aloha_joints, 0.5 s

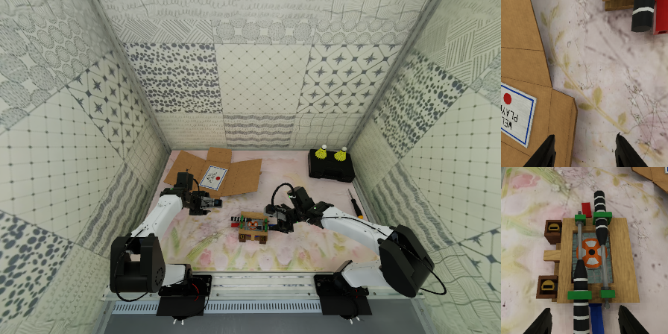R joints 35 80 45 -21 -33 -41, 218 -42 100, 6 71 -70, 100 -8 0, 55. L joints 0 79 53 -43 22 93, 298 243 102, 31 -38 -87, -93 4 -35, 49. Camera -94 53 859, 63 0 -77, 0 -100 0
[-0.003, 1.375, 0.927, -0.756, 0.386, 1.617, 0.53, 0.613, 1.396, 0.782, -0.360, -0.573, -0.712, 0.61]

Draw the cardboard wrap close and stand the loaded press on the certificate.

[0.060, 1.276, 0.772, -0.520, 0.108, 1.751, 0.54, 0.786, 1.628, 1.061, -0.455, -0.393, -0.588, 0.61]
